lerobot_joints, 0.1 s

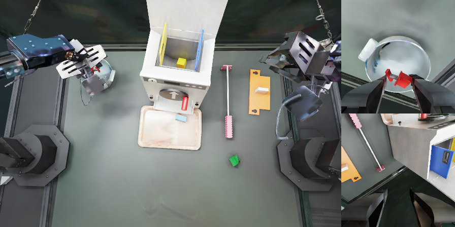R joints -33 -32 24 -11 63 -99, 212 -223 278, 37 41 -83, 26 81 52, 35. L joints 52 0 33 15 53 105, 293 289 70, 17 9 -98, -50 86 -1, 37. Camera -5 0 703, 22 2 -98, 1 -100 -1
{"right_j1.pos": -33.3, "right_j2.pos": -32.5, "right_j3.pos": 24.2, "right_j4.pos": -10.8, "right_j5.pos": 63.1, "right_j6.pos": -99.1, "right_grip.pos": 64, "left_j1.pos": 52.2, "left_j2.pos": -0.3, "left_j3.pos": 32.8, "left_j4.pos": 14.5, "left_j5.pos": 52.6, "left_j6.pos": 104.5, "left_grip.pos": 68}

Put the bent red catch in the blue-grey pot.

{"right_j1.pos": -33.3, "right_j2.pos": -32.5, "right_j3.pos": 24.2, "right_j4.pos": -10.8, "right_j5.pos": 63.1, "right_j6.pos": -99.1, "right_grip.pos": 66, "left_j1.pos": 52.4, "left_j2.pos": 3.7, "left_j3.pos": 34.9, "left_j4.pos": 15.5, "left_j5.pos": 47.2, "left_j6.pos": 102.2, "left_grip.pos": 0}
